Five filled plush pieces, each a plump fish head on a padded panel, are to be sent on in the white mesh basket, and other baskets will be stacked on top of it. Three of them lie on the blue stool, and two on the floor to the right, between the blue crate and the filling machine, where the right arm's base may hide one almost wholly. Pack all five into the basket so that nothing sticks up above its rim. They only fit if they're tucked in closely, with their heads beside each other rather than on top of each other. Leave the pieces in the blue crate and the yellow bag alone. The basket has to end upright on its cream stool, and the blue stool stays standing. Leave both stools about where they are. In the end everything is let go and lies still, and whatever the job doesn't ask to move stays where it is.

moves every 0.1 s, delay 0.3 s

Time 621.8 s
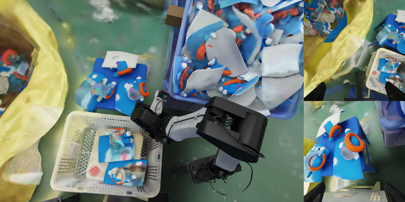C567 R519687321487568572589539479094 L394607281488590543597501526095

R496498521505502503500
R497499518504501502500
R497495514505500501500
R497493513505501501500
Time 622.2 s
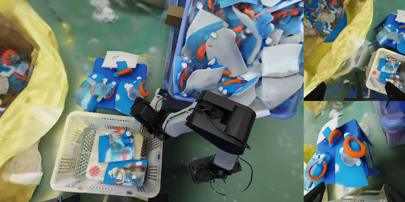C567 R518690326488566574585545473094 L394607281488590543597501526095

R498493514505501501500
R499495515505502500500
R501496514505502499500
R501496513505501499500
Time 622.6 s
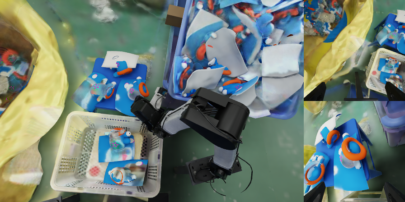C567 R518692328488567573585546473094 L394607281488590543597501526095

R501493511505501500500
R500491510505501500500
R500491509505501500500
R500491508505501500500
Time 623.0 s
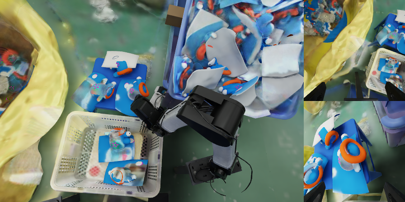C567 R518694330489567573585545472094 L394607281488590543597501526095

R500491508505501500500
R500491508505501500500
R500491507504501500500
R501493506504501500500
R501494504503501500500
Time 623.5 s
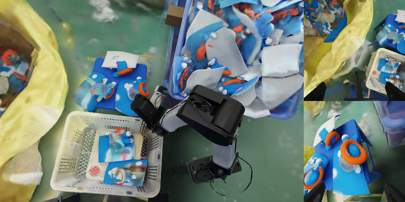C567 R518694331488567574585545473094 L394607281488590543597501526095

R501495503
R501497501
R501498500
hold
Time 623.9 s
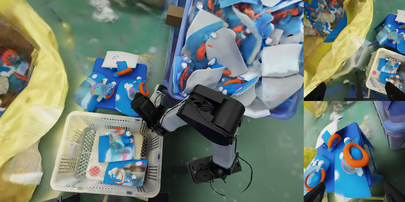C567 R517692332488564576585546474094 L394607281488590543597501526095

hold
R497502505
R495505510501499501500
R494510516
R493516518
R494522519
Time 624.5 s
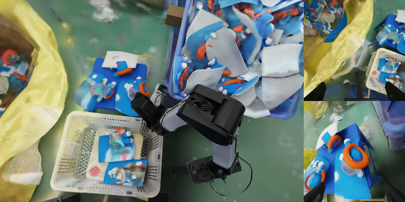C567 R518692333489563576585546474094 L394607281488590543597501526095

R493523520
R493519513498498500500
R494518511498498500500
R493517509498497500500
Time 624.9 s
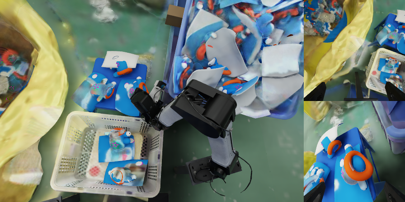C567 R517695340490562578584547473094 L394607281488590543597501526095

R494518509497497501500
R496518507497497500500
R496516505497497500500
R495515504498497500500
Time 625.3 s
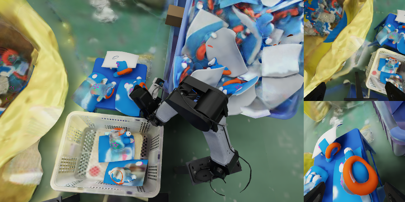C567 R516698345491562578584547473094 L394607281488590543597501526095

R495515503498498501500
R496515503497498501500
R497515503497498500500
R497514503497498500500
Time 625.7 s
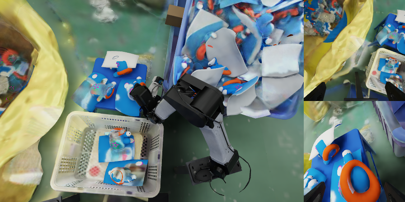C567 R516701348491562578584547473094 L394607281488590543597501526095

R497513500497498500500
R497512497497498500500
R497511496497498500500
R497511496497497500500
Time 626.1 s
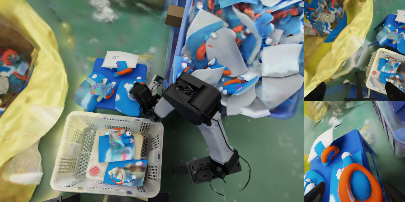C567 R516702350491562578584547472094 L394607281488590543597501526095

R497511496497497500500
R498509496498498500500
R498505498
R498501499
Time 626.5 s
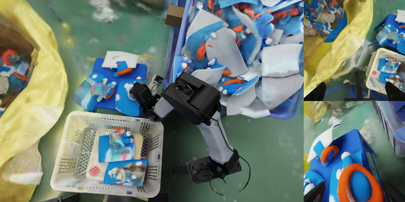C567 R516703350491562578584547472094 L394607281488590543597501526095

R498499500
hold
hold
hold
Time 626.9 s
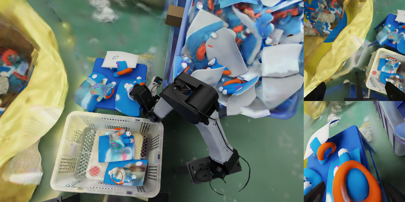C567 R516705349490564576585546473094 L394607281488590543597501526095

hold
R500500500500500500460
R501500500500500500460
R501500500500500500460
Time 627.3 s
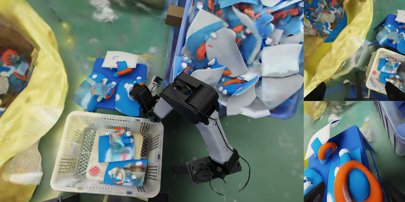C567 R515705349490563577584547473094 L394607281488590543597501526095

R500500500499500500460
R500500499500500500460
R500500499500500500460
R500500500500500500460
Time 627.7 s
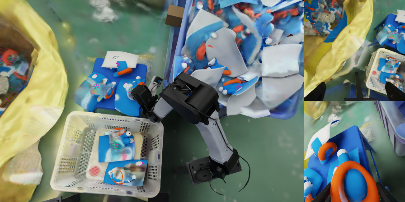C567 R515705349490563577584546473067 L394607281488590543597501526095

R501488501499500499490
R500475501
R499465501498500498490
R498457503
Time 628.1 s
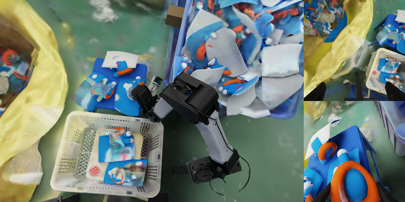C567 R515705349490563577584546473067 L394607281488590543597501526095

R497451504499500499490
R498450504498500498490
R496444505
R495438507500500500490
